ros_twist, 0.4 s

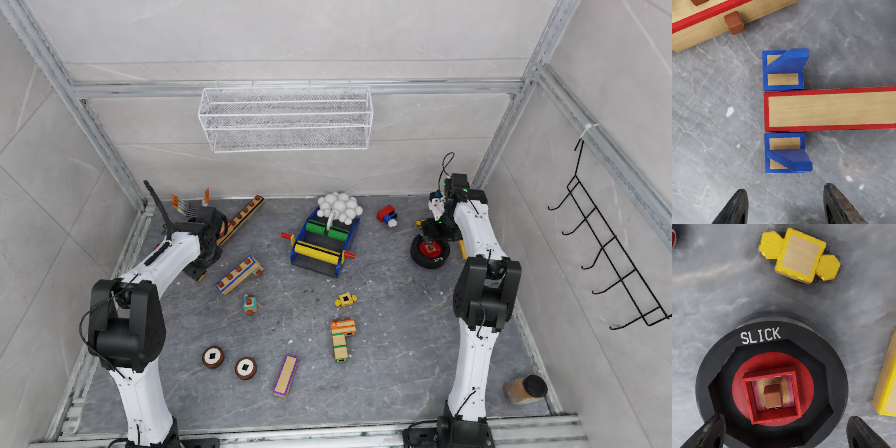R 510 -376 80, 24 -1 -97, 9 -100 3, 71. L 443 314 71, 24 38 -89, 84 -54 0, 45. Camera -67 -30 912, 61 -4 -79, -5 -100 2

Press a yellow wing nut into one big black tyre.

right_twist: {linear: {x: 0.082, y: 0.004, z: -0.034}, angular: {x: 0.02, y: -0.29, z: -0.48}}
right_gripper: {position: 0.088}
left_twist: {linear: {x: 0.000, y: 0.000, z: 0.000}, angular: {x: 0.00, y: 0.00, z: 0.00}}
left_gripper: {position: 0.046}
